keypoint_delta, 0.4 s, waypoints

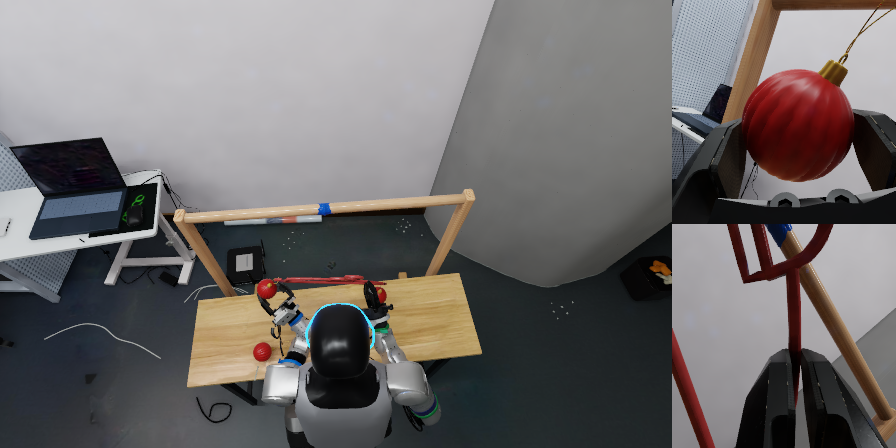R 83 964 426, -27 -48 84, 55 -79 -28, 7. L -215 1006 432, -68 -42 60, 73 -39 55, 60. Camera 1238, -1 83 55, 100 1 0

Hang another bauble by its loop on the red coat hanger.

R500499500503497499495508504 L518497496483527503504532517
